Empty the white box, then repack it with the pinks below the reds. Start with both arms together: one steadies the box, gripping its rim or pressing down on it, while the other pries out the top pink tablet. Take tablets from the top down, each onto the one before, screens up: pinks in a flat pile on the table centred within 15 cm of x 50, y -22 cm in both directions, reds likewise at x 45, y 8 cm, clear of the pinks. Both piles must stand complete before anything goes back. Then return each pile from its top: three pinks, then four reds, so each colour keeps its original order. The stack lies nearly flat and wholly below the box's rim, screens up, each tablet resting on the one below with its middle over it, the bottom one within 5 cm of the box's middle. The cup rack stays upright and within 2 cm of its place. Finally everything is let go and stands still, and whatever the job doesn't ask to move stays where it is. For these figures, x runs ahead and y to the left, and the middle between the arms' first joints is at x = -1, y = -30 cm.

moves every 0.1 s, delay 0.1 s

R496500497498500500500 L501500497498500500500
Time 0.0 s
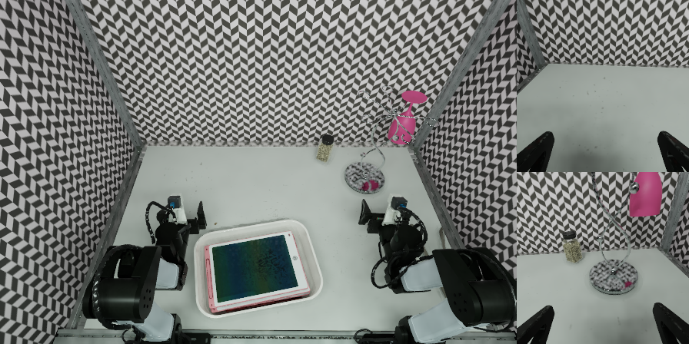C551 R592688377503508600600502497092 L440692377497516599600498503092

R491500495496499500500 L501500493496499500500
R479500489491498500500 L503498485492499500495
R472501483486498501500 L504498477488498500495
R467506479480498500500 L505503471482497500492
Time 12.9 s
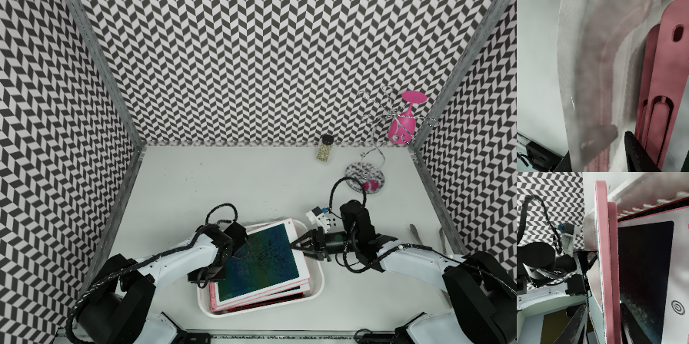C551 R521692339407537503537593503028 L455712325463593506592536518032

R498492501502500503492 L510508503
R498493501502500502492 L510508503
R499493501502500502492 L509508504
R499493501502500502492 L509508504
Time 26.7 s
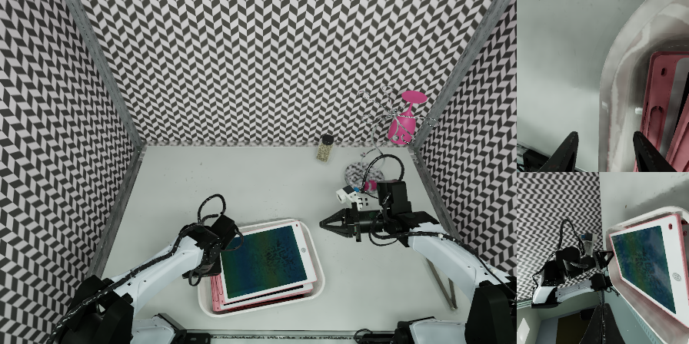C551 R539671348405529510529596496000 L454706328472595514595525521049

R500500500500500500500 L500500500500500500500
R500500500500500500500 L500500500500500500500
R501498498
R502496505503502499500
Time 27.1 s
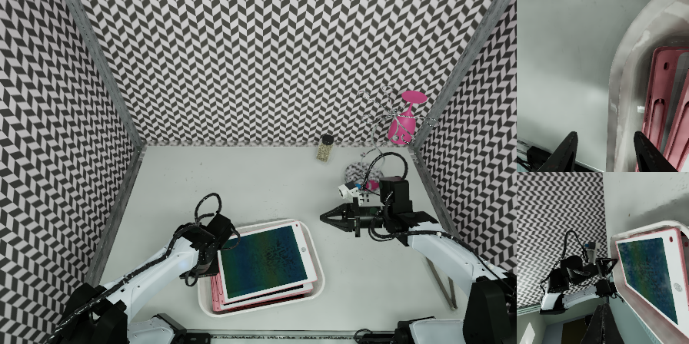C551 R540671351404527512526596494000 L453705328473595514595524520049

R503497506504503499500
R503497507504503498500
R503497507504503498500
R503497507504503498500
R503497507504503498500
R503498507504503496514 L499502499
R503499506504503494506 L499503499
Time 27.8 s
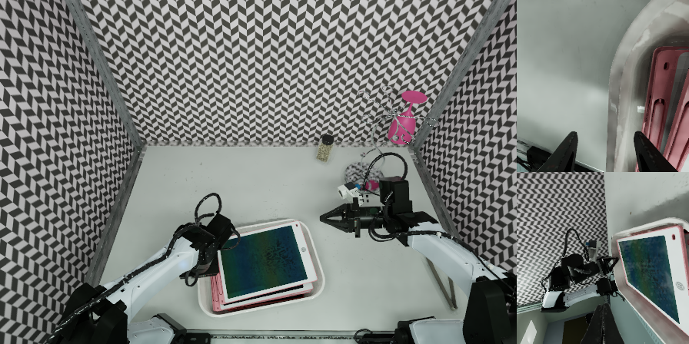C551 R539671350404526511526596494002 L453705328473595514595524520049

R502502505504503489505 L498505498
R502502506504502484500 L497507498498501501500
R501505507505502477512 L496509497497501502500
R502511506505502473510 L494512496497501502500
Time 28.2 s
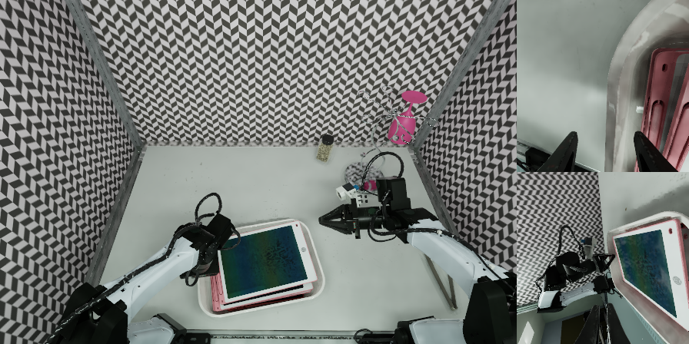C551 R539671349406532509532595493009 L453705328474595514595523520049

R503517502505502470514 L494512495497501502500
R504521501505502468509 L494512495497501503500
R505522501506502467513 L497511497497502504495
R506521503507501467509 L498511497497501505495
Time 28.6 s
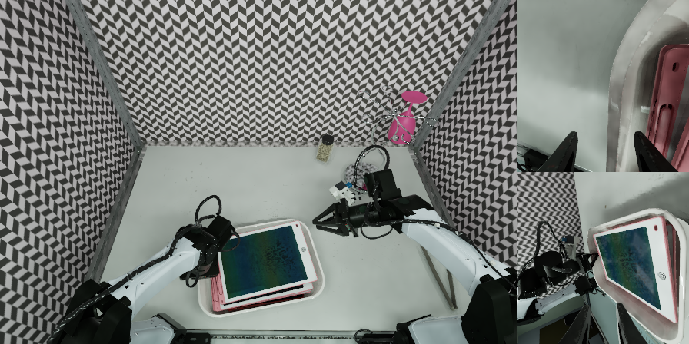C551 R536674347415552506552585496026 L453708327472595512595525520049

R507521504508501467514 L498511497497501506500
R507520505509501467509 L498510497498501506500
R507520506510501467513 L498509498498500507500
R506519507512501468509 L498508498499499507500
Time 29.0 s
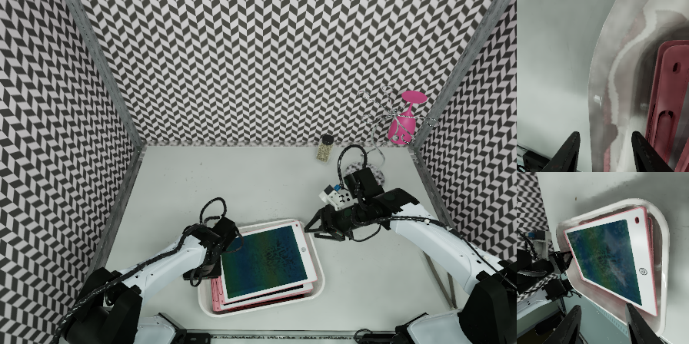C551 R533681344432573503573568501042 L454711327470595509594528517045

R506517509513501468514 L498506499500499506495
R505516511513501469510 L498503500501499505495
R505514514513501471514 L498501501501499504494
R506512515513502473509 L498501501501499504494
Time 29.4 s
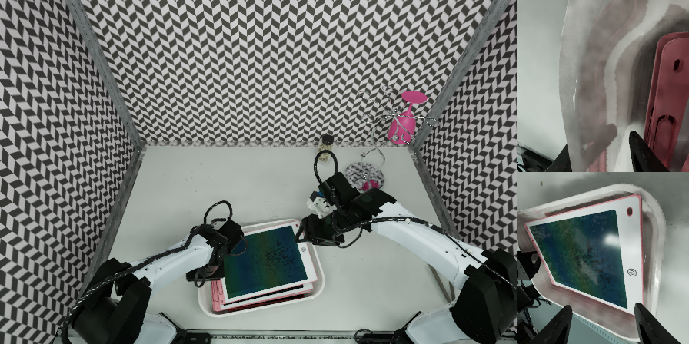C551 R529687341453588503588547511060 L455713327467594508593532517040

R508508515513503477505 L498500502501499504494
R508504515512503481507 L499499502502499503494
R508501516512504484507 L498499502501499503494
R507500517511504485500 L499499502501500502495
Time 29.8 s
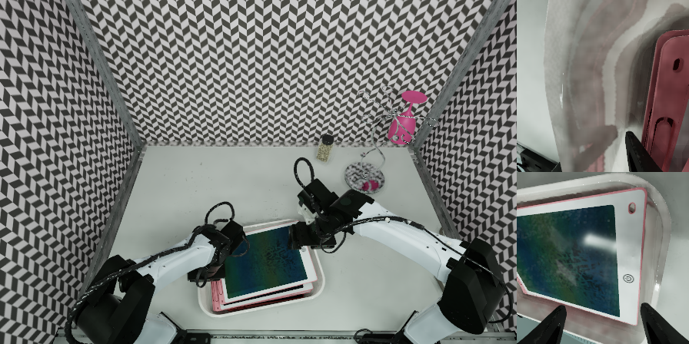C551 R528693340469595506594530518071 L455713327466594507593532518034

R507499516511503487500 L499500502501501502495
R507498515510503488500 L500501501500501502507
R507497515510503489500 L501502501
R507494515510504491500 L502502501
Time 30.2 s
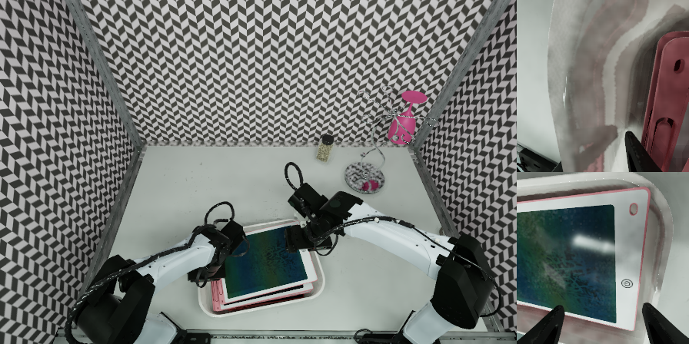C551 R527695340478597508596520520073 L455713327466594507593532519033

R507493516509504493500 L502503500500501501500
R508491516508505495500 L501503500
R508491516508505495500 L501503500
R507491515508504496500 L501503500
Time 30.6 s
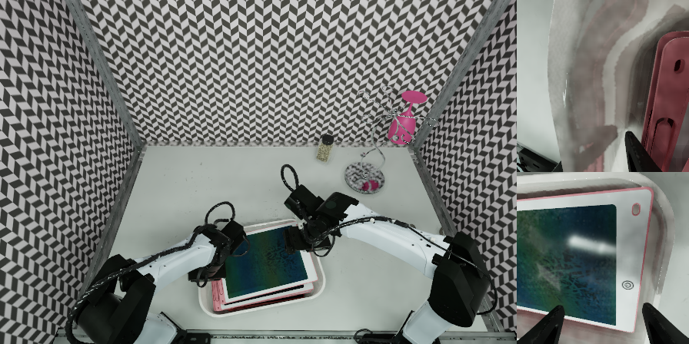C551 R527696340481598509596517521073 L455713327466594507593532519033

R507491515508504496500 L501503500
R507491515508504496500 L501503500
R507491515508504496500 L501503500
R507491515508504496500 L501503500
R507491515508504496500 L501503500
R507491515508504496500 L501503500
R506492513507504497500 L501503500
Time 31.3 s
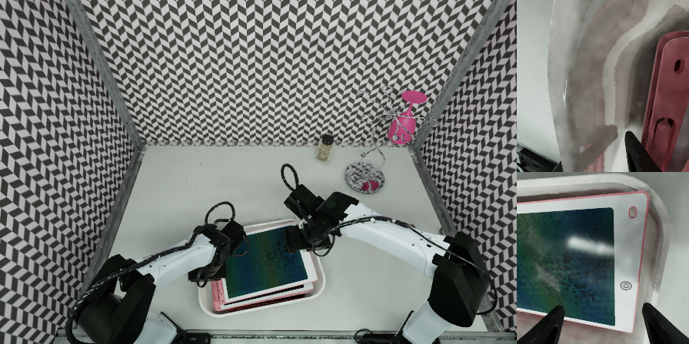C551 R527695341482598511597516521073 L455713327466594507593532519033

R506495510505503497500 L501503500
R505497506503502498500 L501503500
R504497505503502498500 L501503500
R504498505502501498500 L501503500
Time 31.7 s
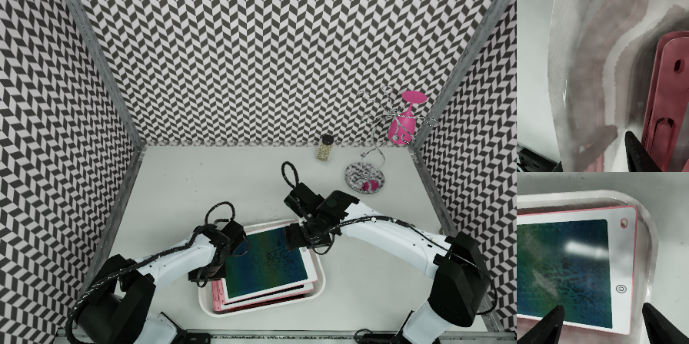C551 R528694343484598514597513520073 L455713327466594507593532519033

R503498505 L501503500
R503498504 L501503500
R503499504 L501503500
R504500504 L501503500
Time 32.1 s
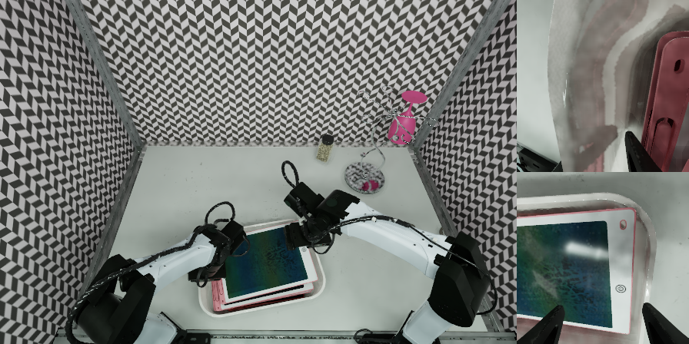C551 R528694343484598515597513519073 L455713327466594507593532519033

R503500504 L501503500
R503500504 L501503500
R503500504 L501503500
R503500504 L501503500
R503500504 L501503500
R503499504 L501503500
R503500504 L501503500
R502500503 L501503500
R502500502 L501503500
L501503500
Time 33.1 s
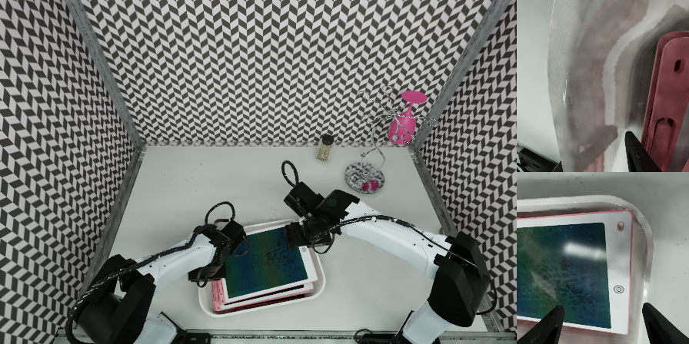C551 R528694343485598516597512519073 L455713327466594507593532519033

R500504501501500500506 L500503500
R499507501501500500506 L500503500
R498515501501499501508 L500503500
R498523501500498501505 L499503500
R496528500499498503507 L499503500
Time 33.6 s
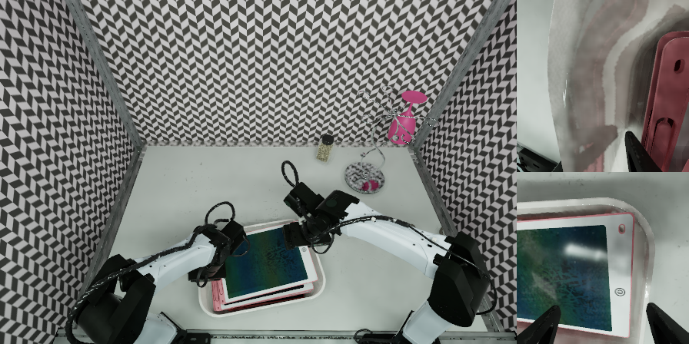C551 R528695344484597516597513519081 L455713327466594507593532519033

R493528501499498506500 L499503499
R488520500499497511500 L499503499
R484513500499496516500 L499503499
R479509499497495521500 L499503500
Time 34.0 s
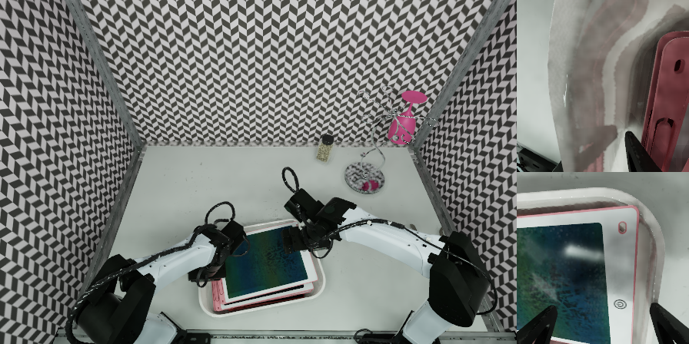C551 R528700344482597517597515519086 L455713327466594507593532519033

R474505497496494524500 L499503500
R473498495495493526500 L498503499
R475484496497493528500 L498503499
R479475495497493530495 L498503499
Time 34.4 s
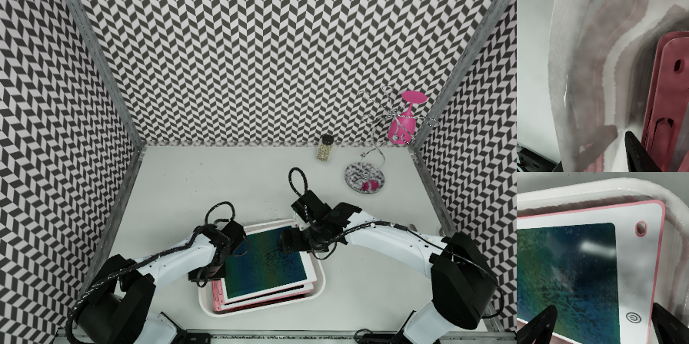C551 R524703343465593512593532518086 L455713327466594507593532519033

R481468493498492532495 L498503499
R486467493498493532492 L498503498
R490469493498494531492 L498503498
R493469493498494531492 L498503498
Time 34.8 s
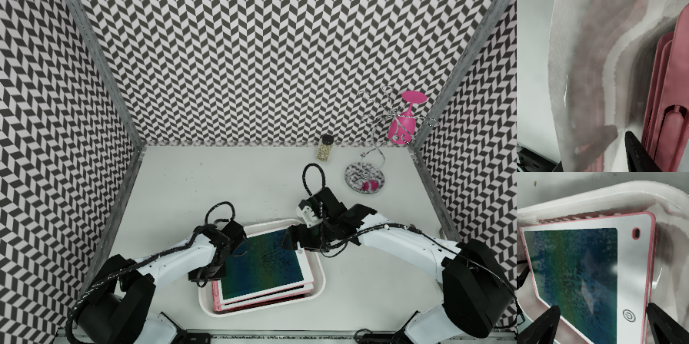C551 R524699343446583508583553516079 L455713327466594507593532519033

R494469493498495530492 L498503499
R493473493500495525492 L498503498
R492474494500495524492 L498503498
R494476496500496523492 L498503498
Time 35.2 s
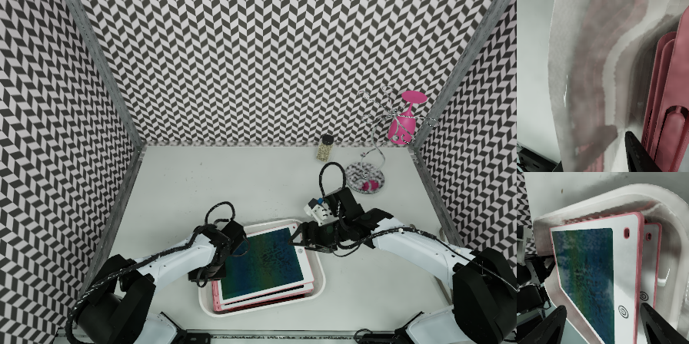C551 R526695343431572506572568512067 L455713327466594507593532519033

R494476496500496522492 L498503499
R493476496500497525492 L498503499
R493475497501498527492 L498503499
R491476498501498529492 L498503499
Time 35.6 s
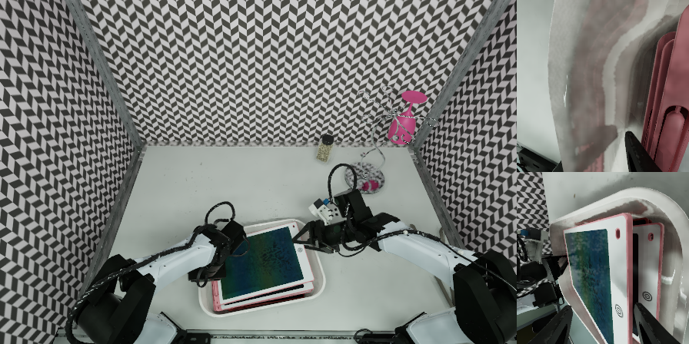C551 R527695344422562506562578506056 L455713327466594507593532519033

R489475499502498529492 L498503498
R487474499504496525492 L498503498
R488475498505495522492 L498503498
R490478498505494517492 L498503498
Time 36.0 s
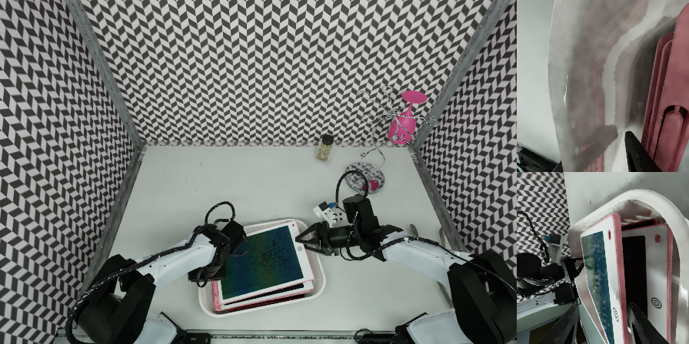C551 R527694344412547509547588501045 L455713327466594507593532519033

R492483496504494513492 L498503499
R494487495504495509492 L498503499
R496489494504495507492 L498503499
R497491493503495506492 L498503498
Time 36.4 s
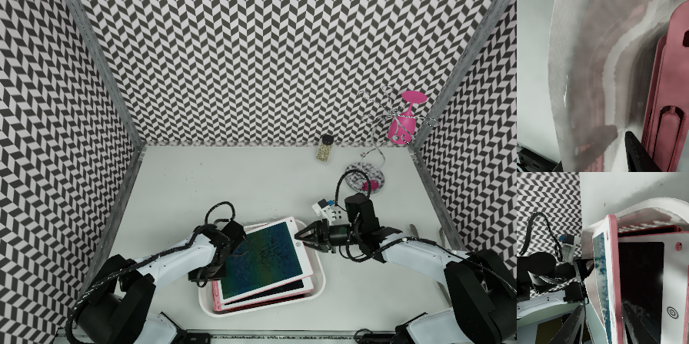C551 R525691345409540509540591503033 L455713327466594507593532519033

R497492493503495506492 L498503498
R498492493503495505492 L498503498
R498492493503496505492 L498503499
R498493493503496505492 L498503499
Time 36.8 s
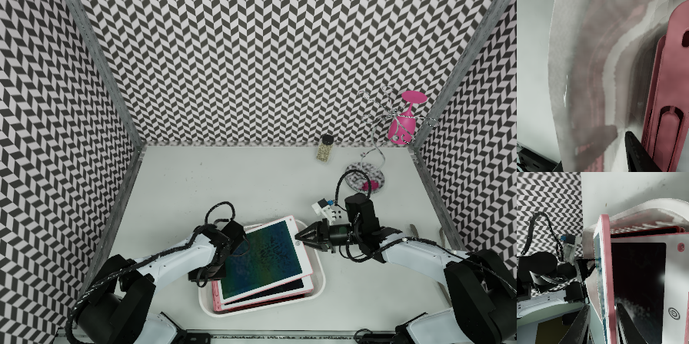C551 R525691345409539509540592504022 L455713327466594507593532519033

R498493493503496505492 L498503499
R498493493503496505492 L498503499
R498492493503496505494 L498503498
R498492493503496505495 L498503498
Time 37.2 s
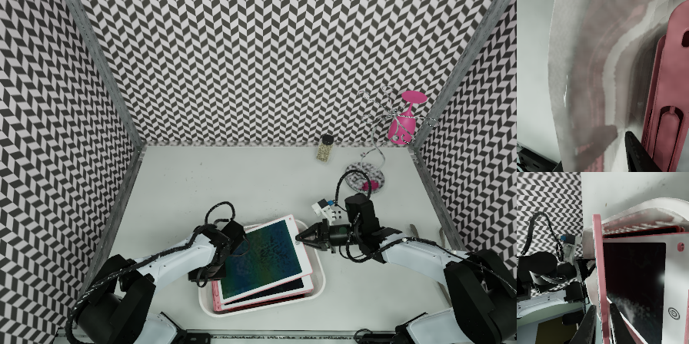C551 R525691345408539509540592504011 L455713327466594507593532519033

R498492493503496505495 L498503498
R498493493502496505495 L498503499
R499495493501496503495 L498503499
R500497493500497503495 L498503499
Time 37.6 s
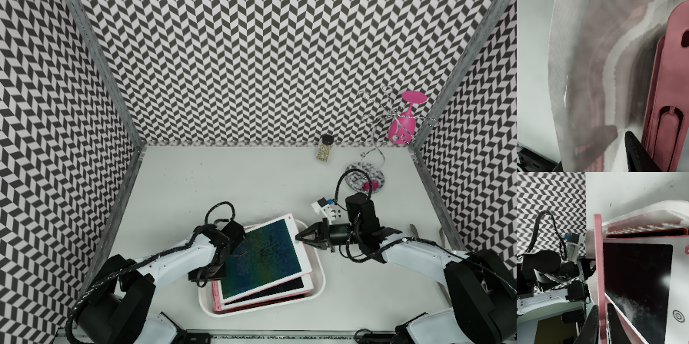C551 R525689345408537509538592506007 L455713327466594507593532519033

R500498493500497502495 L498503498
R500498493500497502506 L498503498
R500498493500497502500 L498503498
R500498493500497502500 L498503499
R500498493500497502500 L498503499
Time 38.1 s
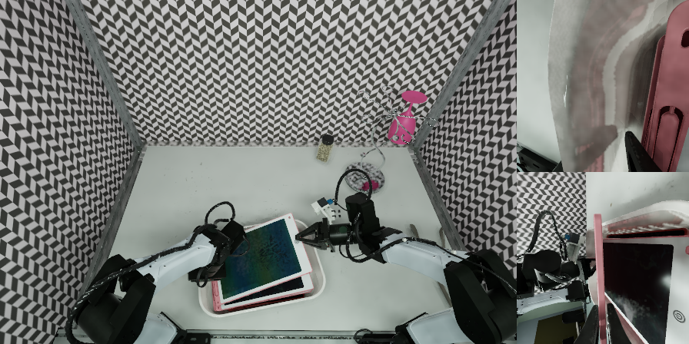C551 R525689345407537509538592506007 L455713327466594507593532519033

R500498493500497502500 L498503499
R500498493500497502500 L498503498
R500498494500497502500 L498503498
R500498495 L498503498
R499498496 L498503499
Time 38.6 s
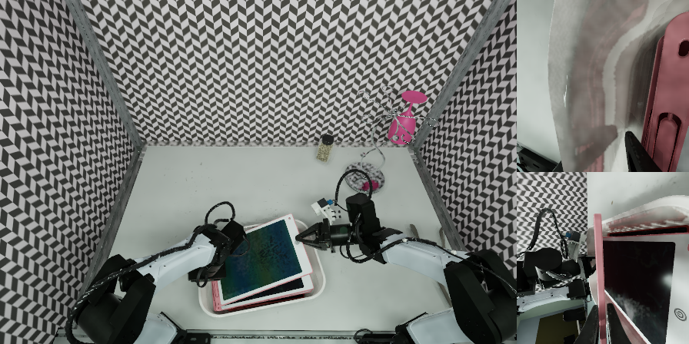C551 R525689345407536507536593506007 L455713327466594507593532519033

R499499497 L498503499
R499499497 L498503499
R499499498501499501514 L495501499
R499499498 L492499499
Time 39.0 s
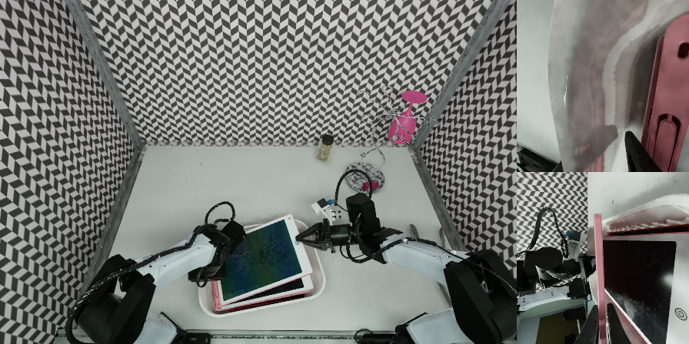C551 R525689344407536507536593506009 L455713327466594507593532519033

R499498500 L493499500
R499496503502499501492 L495500500
R497496504502499501495 L496501500
R496497504501499501494 L496501500
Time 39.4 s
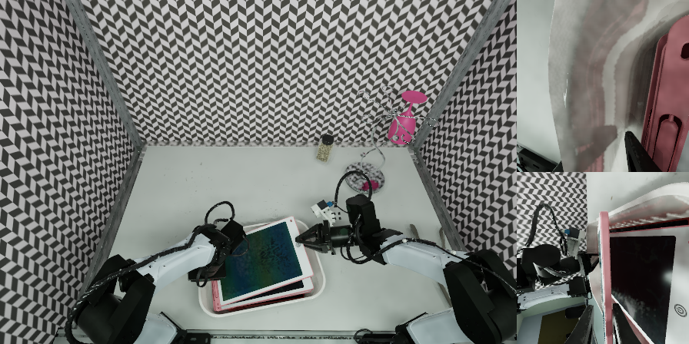C551 R525690343407536505536593505015 L455713327467594507593532519033

R494498503 L497501500
R492499502500499501500 L497501500
R491499501500499501495 L497501500
R491499501500500501495 L497501500
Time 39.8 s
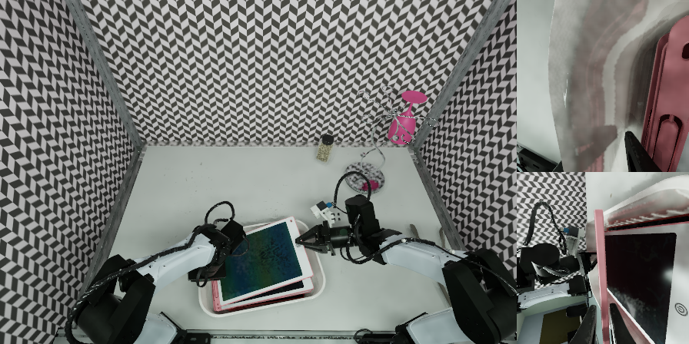C551 R525691342407536504536593504010 L455713327467594507593532519033

R492499503501500501495 L497501500
R494500503501501500495 L497501500
R494502503500501500495 L497501500
R495504503499502499495 L497501500
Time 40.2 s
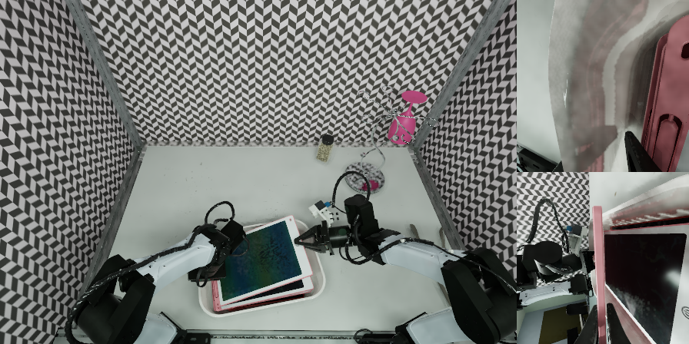C551 R524689342406534503534594506006 L455713327467594507593532519033

R496505503499502499506 L497501500
R496506503499502498500 L496501500
R496506503499502498500 L496501499
R496506503499502498500 L496501499
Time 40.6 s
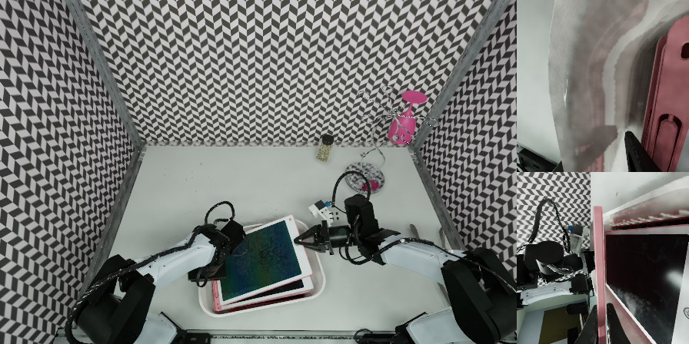C551 R524689342406533503534594506006 L455713327467594507593532518033

R496506503499502498500 L496501499
R496506503499502498500 L496501499
R496506503499502498500 L496501499
R496506503499502498500 L496501499
R500503504499502498490 L496501499500501502490
R503501504 L496500499
R511495506 L495499500500501503514
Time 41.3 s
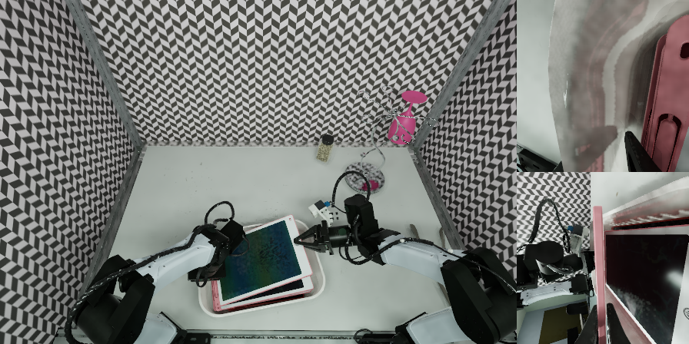C551 R523689342406533503533594506006 L455713327467594507593531518033

R520489507498502499494 L494498501500501503500
R530480508 L493497501501501504496
R535473509499501501494 L494496500501500503486
R532467508501500503494 L493495499501499502494
